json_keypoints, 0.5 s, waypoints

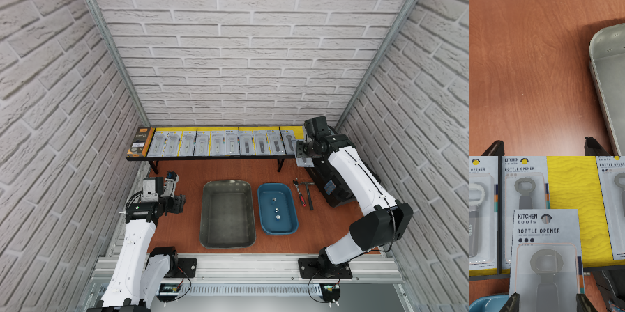R 405 -239 268, 60 -5 -80, -3 -100 4, 46. L 225 296 162, 56 -11 -82, -18 -98 1, 60. Camera -124 61 886, 63 -1 -78, 0 -100 1
{"right": {"points": [333.8, -232.7, 363.9, 406.4, -206.1, 266.3, 404.2, -272.5, 269.3]}, "left": {"points": [157.9, 309.4, 260.1, 218.2, 257.3, 162.0, 232.3, 335.7, 161.3]}}

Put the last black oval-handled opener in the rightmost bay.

{"right": {"points": [386.1, -265.5, 362.9, 464.3, -232.8, 272.3, 466.5, -295.6, 273.3]}, "left": {"points": [157.2, 308.4, 259.7, 218.4, 256.9, 161.8, 232.0, 335.2, 161.4]}}
